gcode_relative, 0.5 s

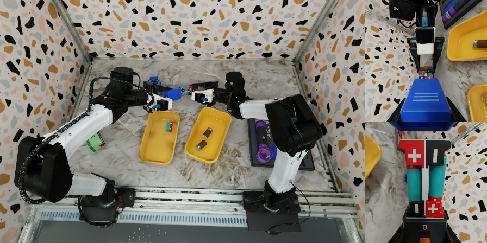R 419 -21 146, 43 86 -27, 63 -8 77, 44. L 328 79 227, 40 -83 -40, -62 7 -78, 44. Camera -136 0 842, 50 3 -87, 3 -100 -2

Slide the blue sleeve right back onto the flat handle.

T1 G91 G1 X0.0 Y0.0 Z0.0 A0.0 B0.0 C0.0 S30.0
T2 G91 G1 X1.5 Y-2.2 Z-3.7 A0.3 B0.7 C-0.5 S30.0
